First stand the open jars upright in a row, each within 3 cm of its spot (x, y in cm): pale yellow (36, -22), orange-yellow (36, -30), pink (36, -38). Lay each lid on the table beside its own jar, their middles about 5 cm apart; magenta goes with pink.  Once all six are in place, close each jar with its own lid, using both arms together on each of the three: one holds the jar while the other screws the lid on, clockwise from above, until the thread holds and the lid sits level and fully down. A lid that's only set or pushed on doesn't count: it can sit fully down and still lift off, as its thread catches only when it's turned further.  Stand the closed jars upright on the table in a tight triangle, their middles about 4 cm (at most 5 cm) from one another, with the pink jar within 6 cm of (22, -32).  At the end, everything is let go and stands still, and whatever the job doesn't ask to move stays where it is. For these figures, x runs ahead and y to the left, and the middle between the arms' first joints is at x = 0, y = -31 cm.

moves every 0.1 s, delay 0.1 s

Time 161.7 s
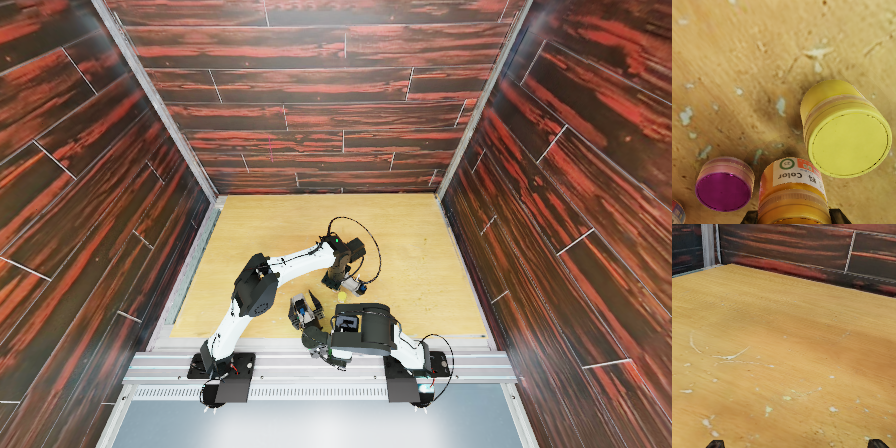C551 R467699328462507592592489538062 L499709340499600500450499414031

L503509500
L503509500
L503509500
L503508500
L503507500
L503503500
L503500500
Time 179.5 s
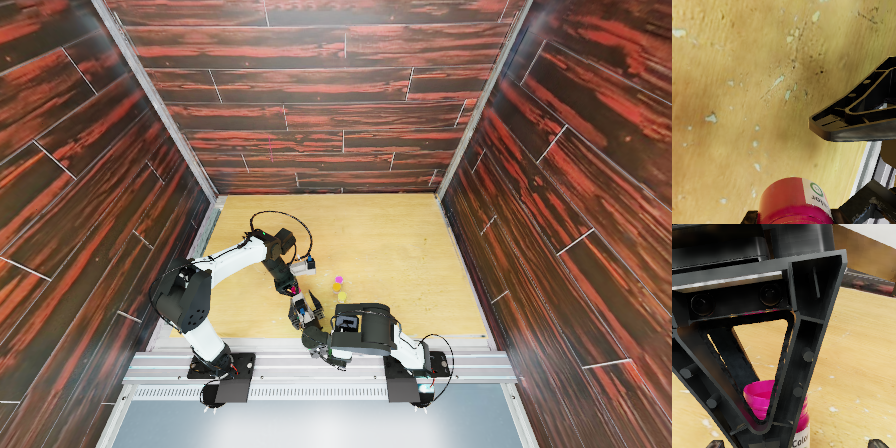C551 R467699328462507592592489538062 L465698326538588470530458415031

R500500500500500500484 L508495494
R500500500500500500484 L505498500
R500500500500500500479 L503501504
R500500500500500500487 L502502504
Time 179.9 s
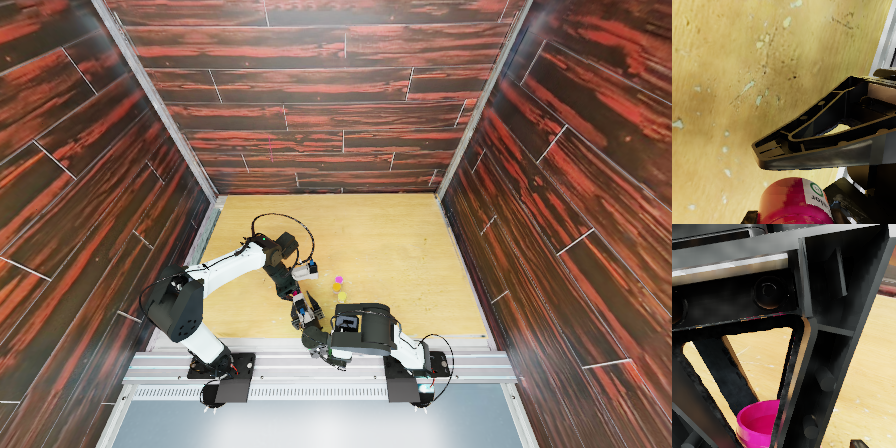C551 R467699328462507592592489539040 L467696324539587471531458415031

R501500500500500500487 L500502503
R501500501500501500493 L498503502
R501500501500501500487 L497503502
R501500500500501500487 L497503502
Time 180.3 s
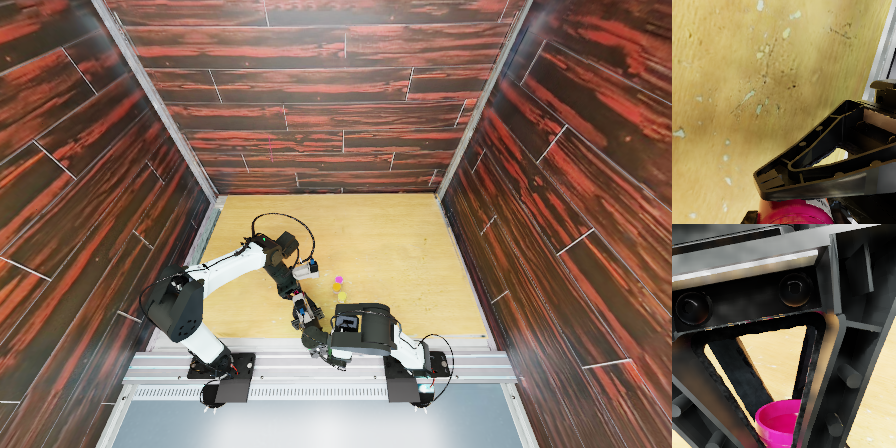C551 R466699328462507592591489539032 L468696324541587471530458415031

R501500500500501500488 L497503502501501502518
L497503502500500502518
L497503502501500502513
L498503503
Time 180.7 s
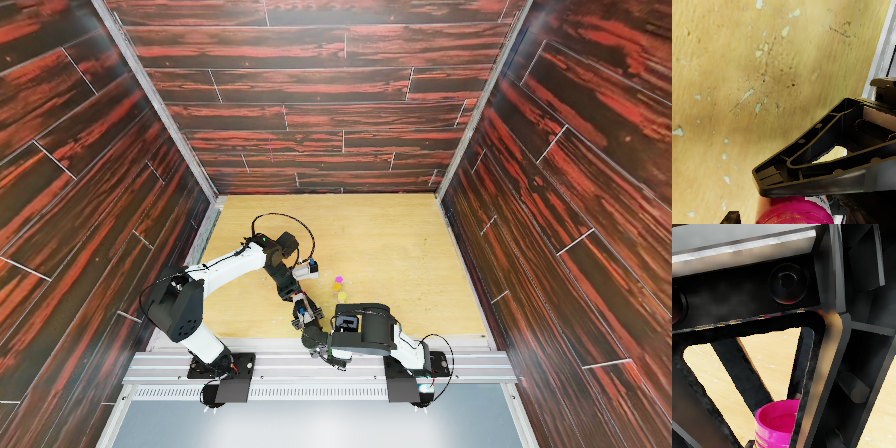C551 R467699328462507592592489538031 L467696324540587471530458415048

L494493507
L491483511
L492475517501496504500
L495473521502491506500
L504485522501485509508
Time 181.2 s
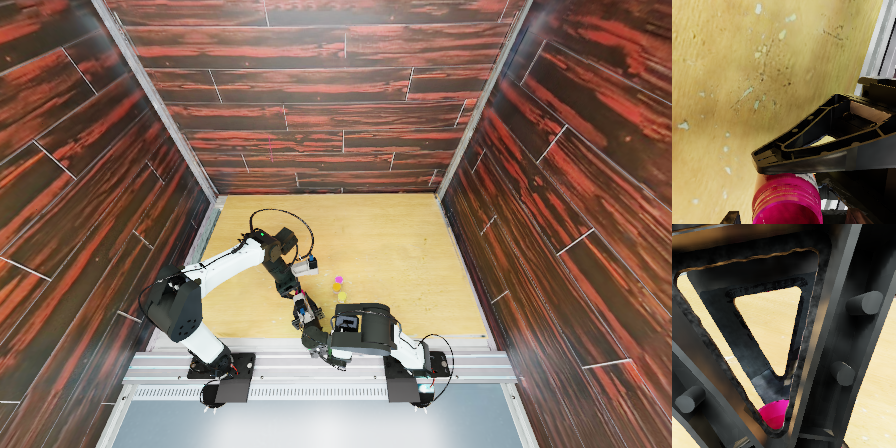C551 R467698328463506593592489537031 L467689327541587473532458415048

L510498520500479512508
L516508521499476514505
L521513522499474515500
L524514527501473514500
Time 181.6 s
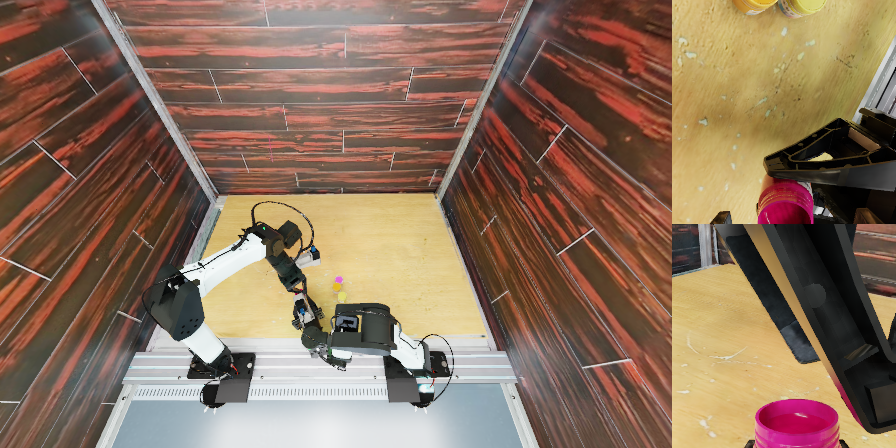C551 R467699328463507593592489537031 L471687329537590477549460423056

L524513529503472514500
L525512530504472513500
L525513530504472513500
L524514530504471513500
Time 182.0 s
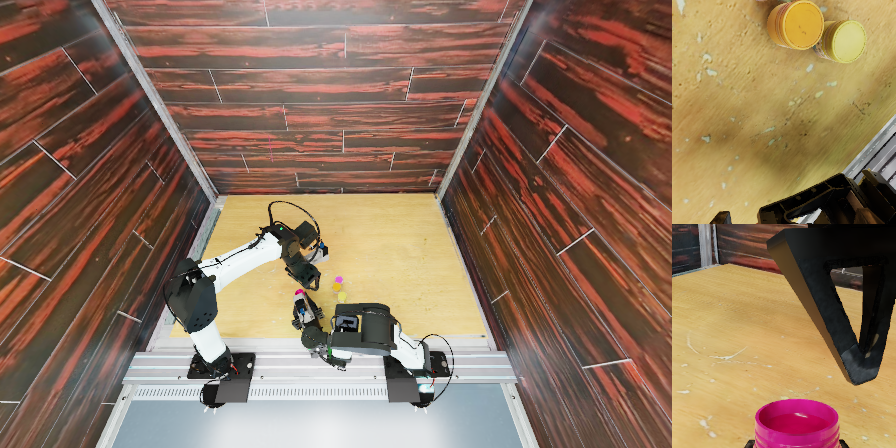C551 R467699328463507593592488537031 L478690333529594483570467437056

L523516530504471514500
L523516529504471514500
L522517528504472514500
L520517526503472515500
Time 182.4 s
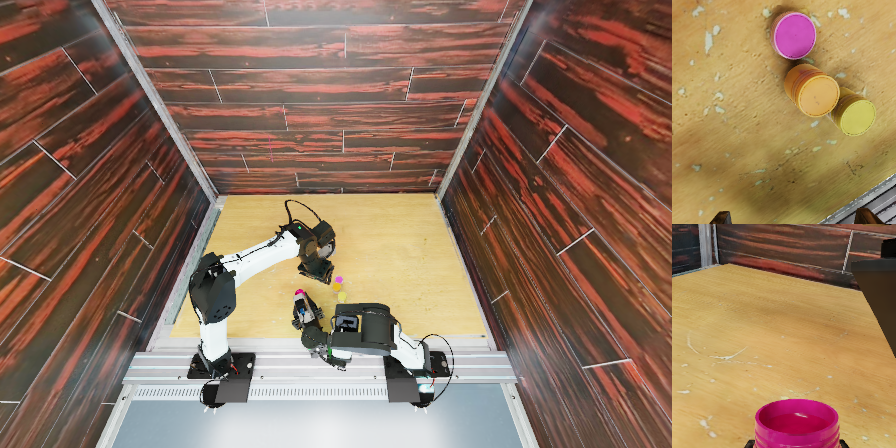C551 R467699328463507593592488538031 L489694340521597491588477459056

L518518524503472515500
L517518523503471516500
L516519521502471516500
L513520520502473515500
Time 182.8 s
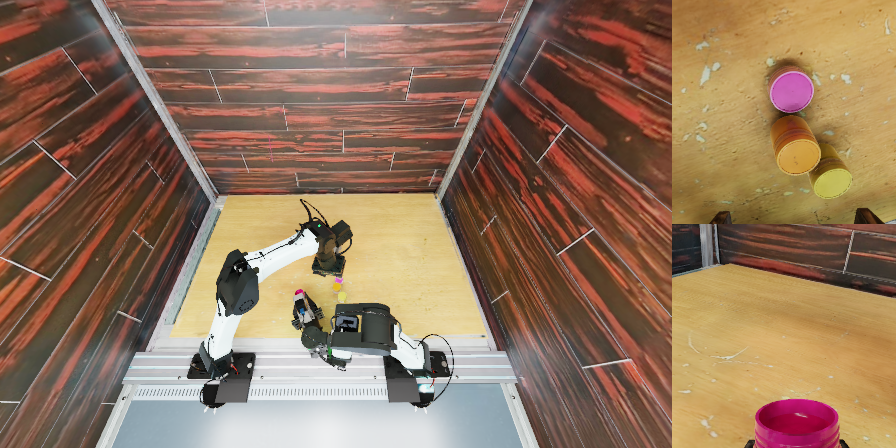C551 R467699328463507593592489538031 L498697345513599495598487483056

L508521517502477515500
L502521513502481514500
L497521510502487511500
L493521507502492509500
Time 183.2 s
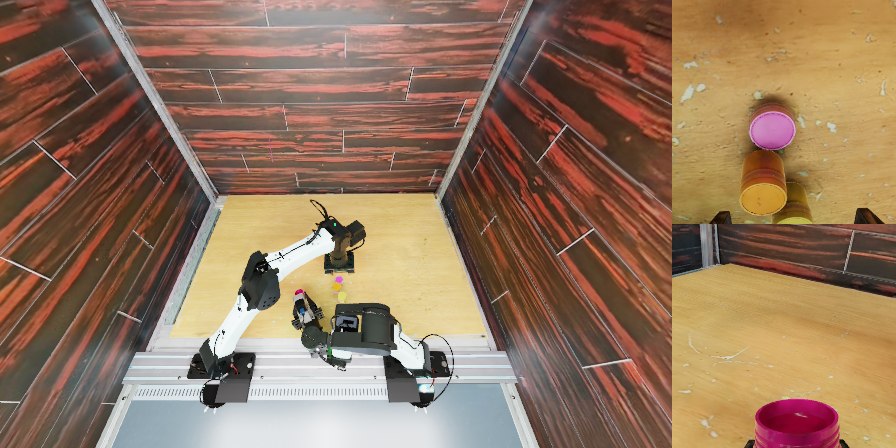C551 R467699328463507593592489538031 L503700348506600496600494500056

L493520507502495507500
L494522508502497507500
L495524508502498507500
L495526508503499506500
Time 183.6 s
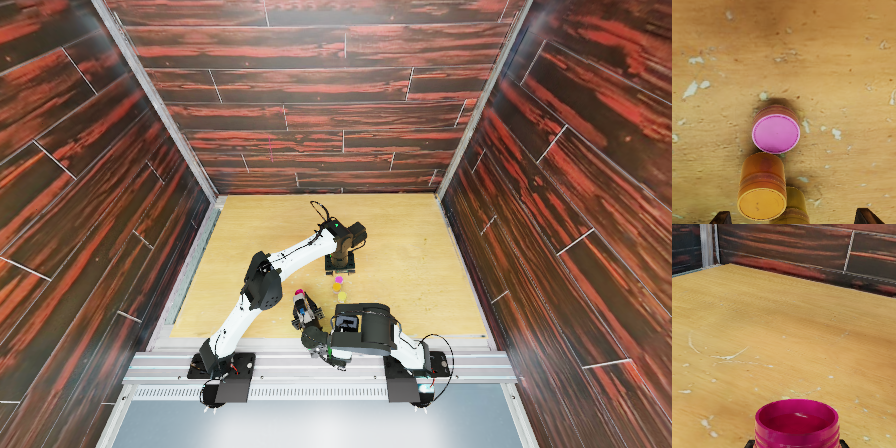C551 R467699328463507593592489538031 L503702348504600496600496505056

L496525508503499506500
L496521509503499505500
L498515510504500504500
L498515509504500504500
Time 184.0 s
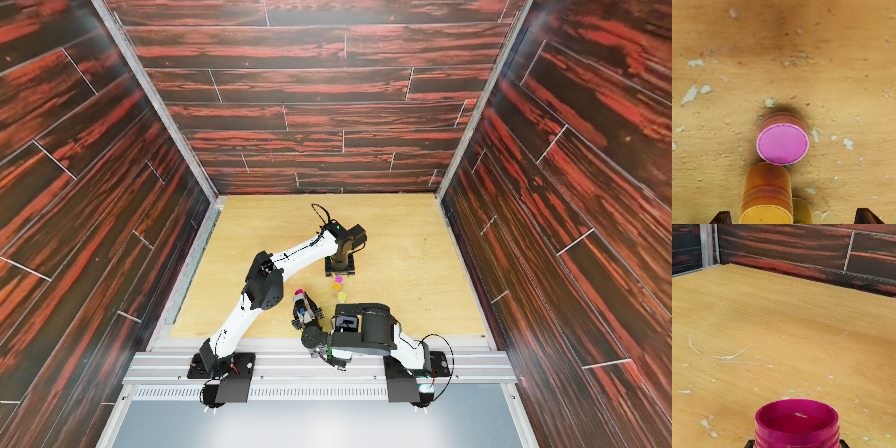C551 R467699328463507593592489538031 L502705347503600495600498505056

L497515509504500504500
L497515508503500505500
L496514508503500505500
L496513508503500505500
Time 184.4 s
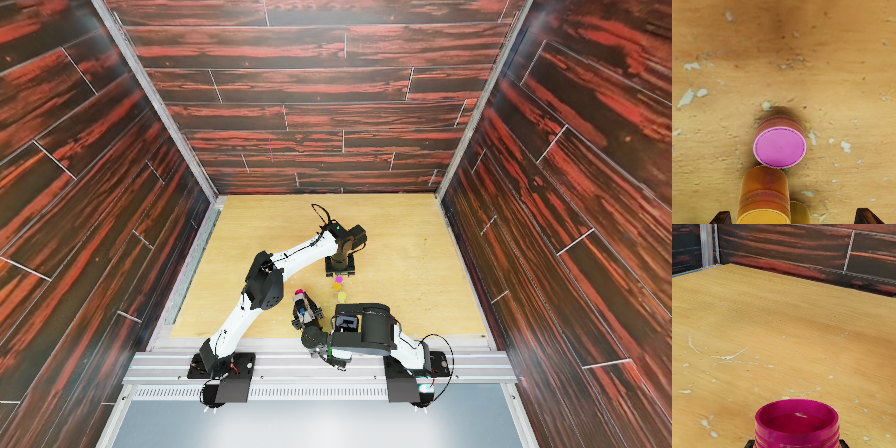C551 R467699328463507593592489538031 L503705348503600495600497505056

L496513508503500505500
L496513508503500505500
L496513508503500505500
L496513508503500505500
L497511507503500504500
L499506506503500502500
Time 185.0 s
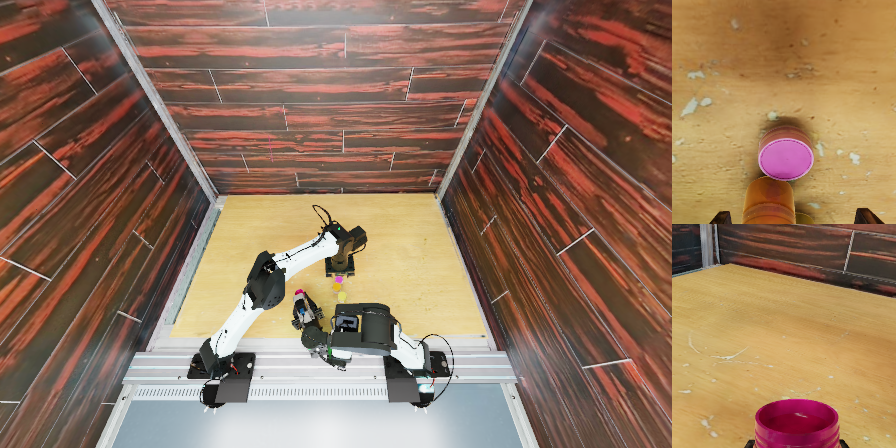C551 R467699328463507593592489538031 L502708348500600496600500505056

L501500505
L502499504
L502499503
L502499503
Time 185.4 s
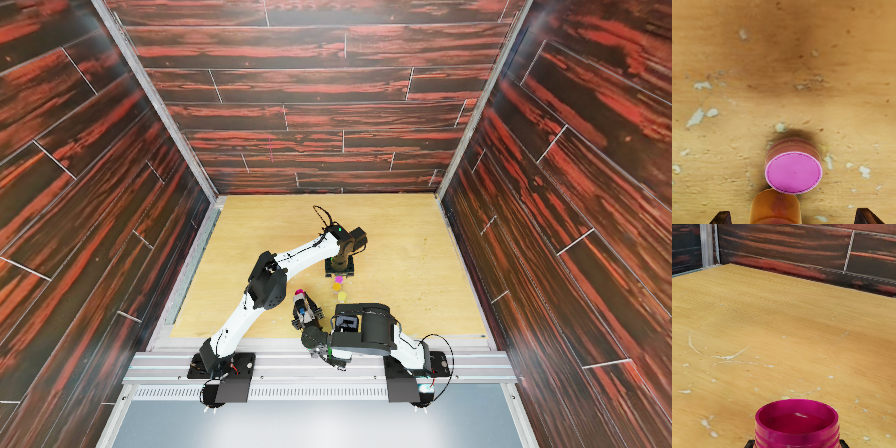C551 R467699328463507593592489538031 L501709349498600497600502505056

L502499502
L502499502
L502499502
L502499502
L501499502
L502499502
L502499502
L501499502
L501507502
L501514502
L500515501
L500515501
L501513502
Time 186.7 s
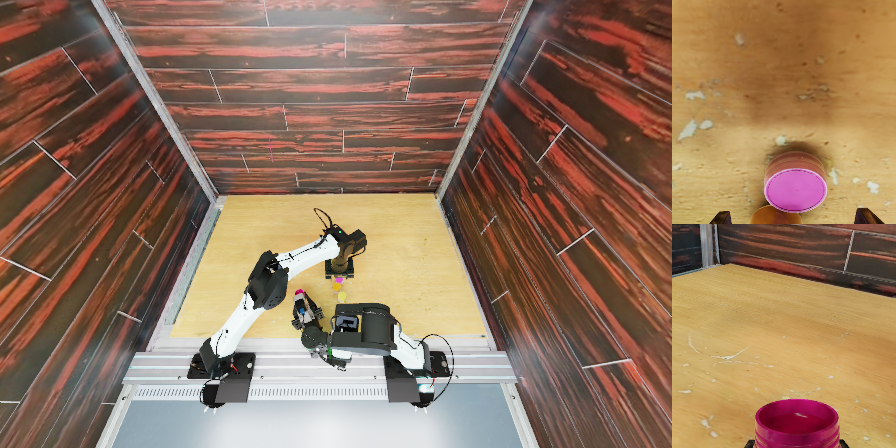C551 R467699328463507593592489538031 L501713349498600497600502505056

L501512502
L501510502
L501508502
L501509501
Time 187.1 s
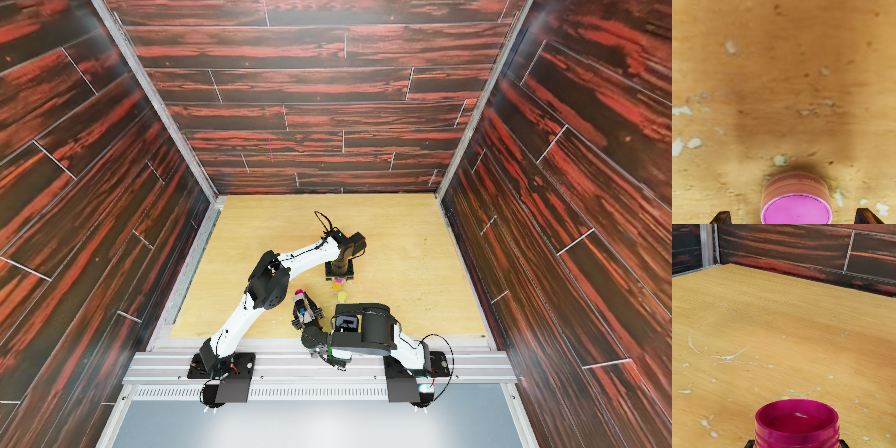C551 R467699328463507593592489538031 L501716349499600498600502505056

L500510501
L500508501
L500505501501500500490
L500502501500500500490
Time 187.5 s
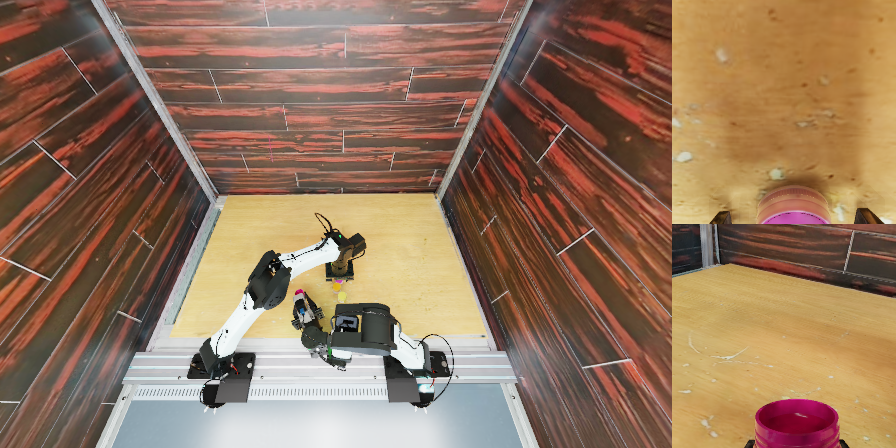C551 R467699328463507593592489538031 L502717349499600498600501505052

L499502500500500500494
L499502500
L499502500
L499502500
L499502500
L499502500
L499502500
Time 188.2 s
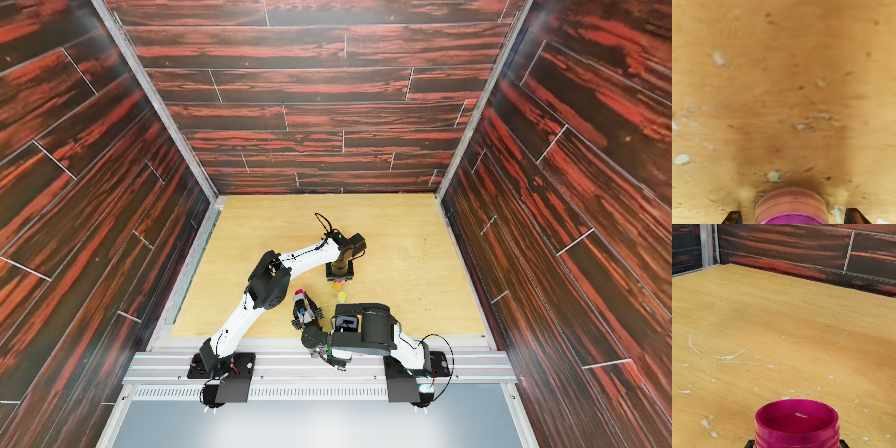C551 R467699328463507593592489538031 L502718349499600499600501505046

hold
hold
hold
L499500500500500500488
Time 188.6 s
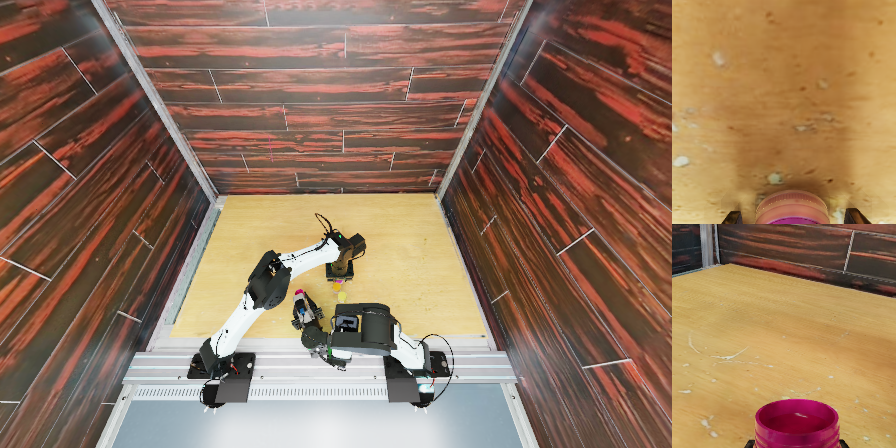C551 R467699328463507593592489538031 L502718349499600499600501505046

L499500500500500500488
L499500500500500501491
L498500499
L498500499500500501495
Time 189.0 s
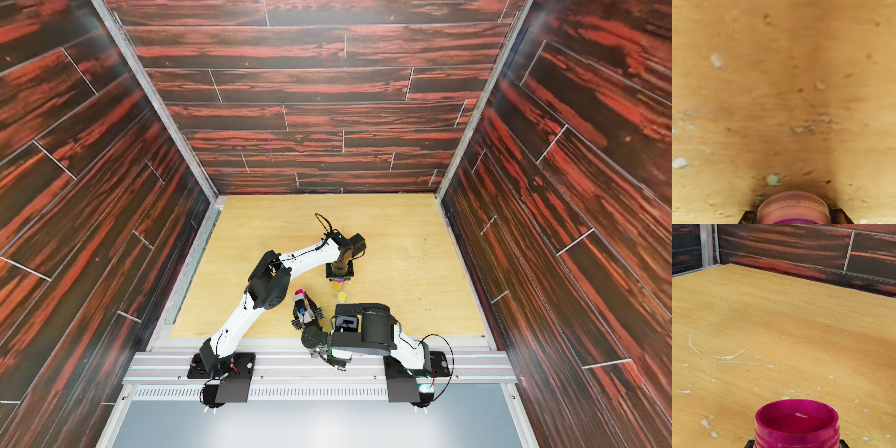C551 R467699328463507593592489538031 L502718350500600499600500505033

hold
L498500499500500501486
L498500499500500501486
L498489499500500501487
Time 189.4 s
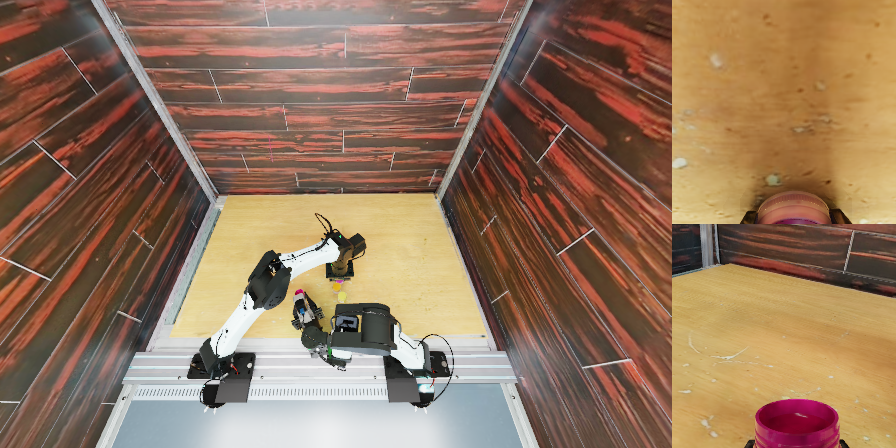C551 R467699328463507593592489538031 L502718350500600499600500505032

L498477499500500501487
L497466498497494501487
L498457499496489500490
L492459496494482500490
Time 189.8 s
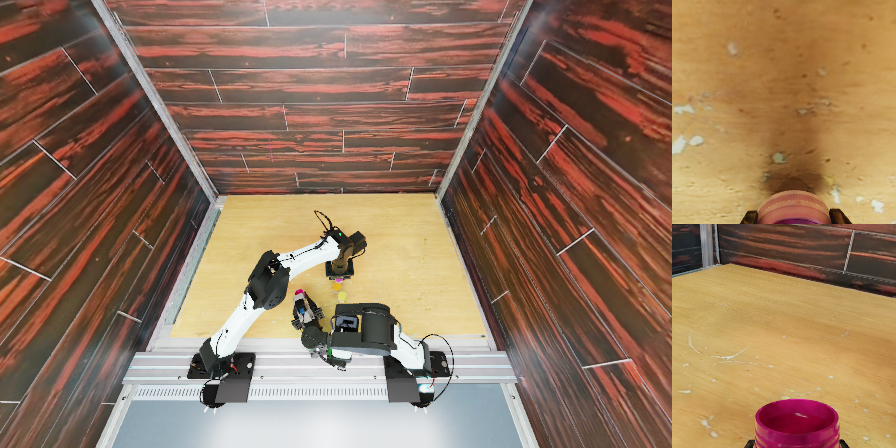C551 R467699328463507593592489538031 L502712350499600499600501507032

L483468489490478501490
L474476483487475502490
L472471485487473501490
L472465486489472499490
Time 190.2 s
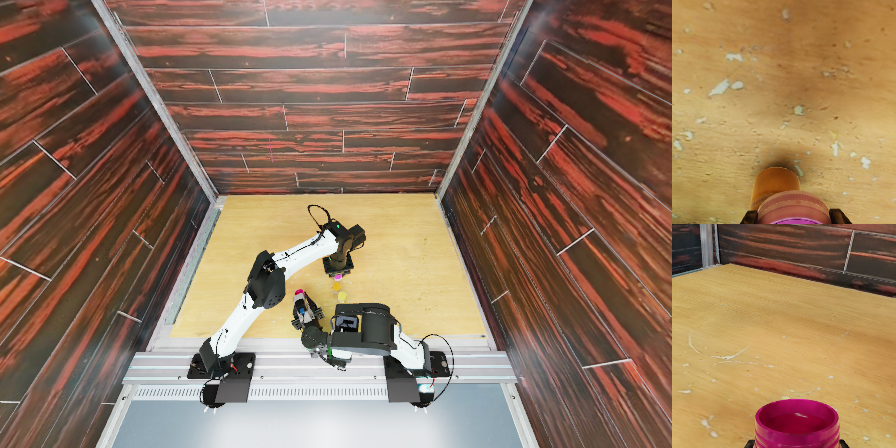C551 R467699328463507593592489538031 L499706347498600491597504525032

L474459486491472498490
L475458484491472497490
L476460484491472497490
L476463484490472498490
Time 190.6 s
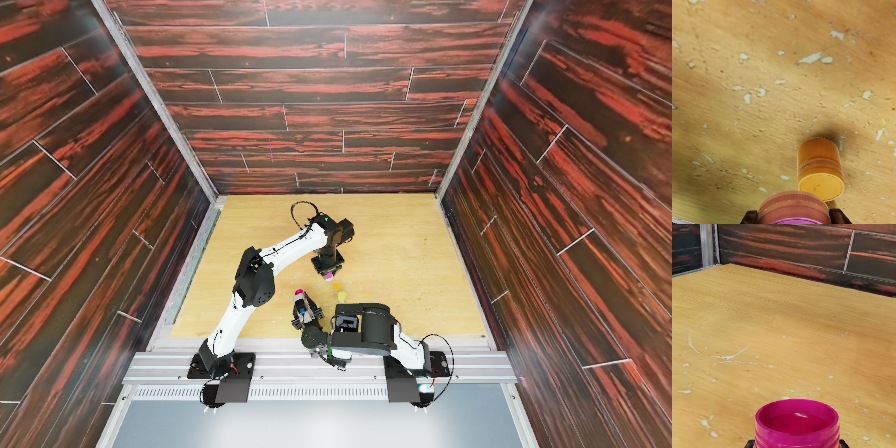C551 R467699328463507593592489538031 L490698344500598482587508548032

L476464484490472498490
L475465483490472498490
L475465482490472498490
L474466482490472498490
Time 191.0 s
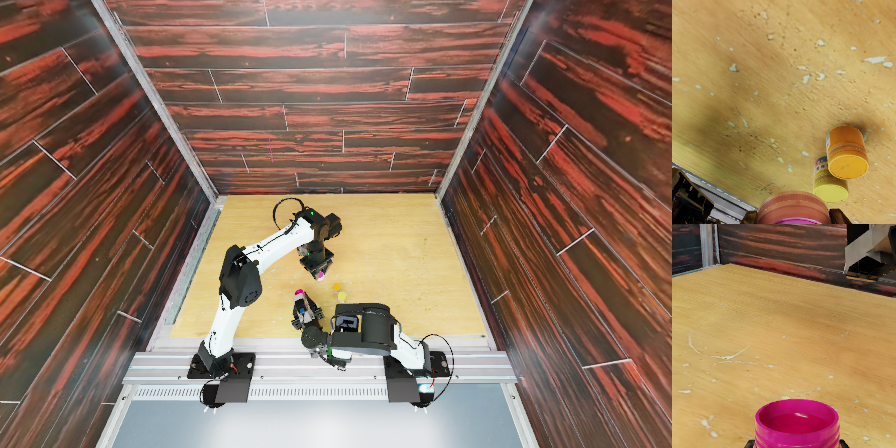C551 R467699328463507593592489538031 L481690341506597475570514570032

L474468482490472498490
L472473481489472498490
L473475481489473498490
L481480485492479498490
